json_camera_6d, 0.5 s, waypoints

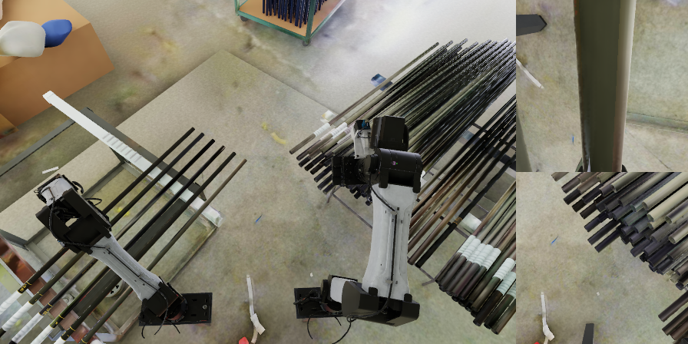R 246 -3 758, 0 2 100, 100 -4 0, 95. L -529 199 1031, 22 62 75, -78 -35 52, 18. Camera 978, -1 -50 -86
{"right": {"position": [0.246, -0.003, 0.758], "rotation": [-0.038, -0.999, 0.022, 0.999, -0.038, 0.003], "gripper": 0.095}, "left": {"position": [-0.529, 0.199, 1.031], "rotation": [-0.586, 0.698, -0.411, -0.780, -0.350, 0.519], "gripper": 0.018}}

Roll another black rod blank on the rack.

{"right": {"position": [0.246, -0.003, 0.758], "rotation": [-0.038, -0.999, 0.022, 0.999, -0.038, 0.003], "gripper": 0.095}, "left": {"position": [-0.548, 0.175, 1.029], "rotation": [-0.593, 0.706, -0.387, -0.741, -0.666, -0.081], "gripper": 0.005}}
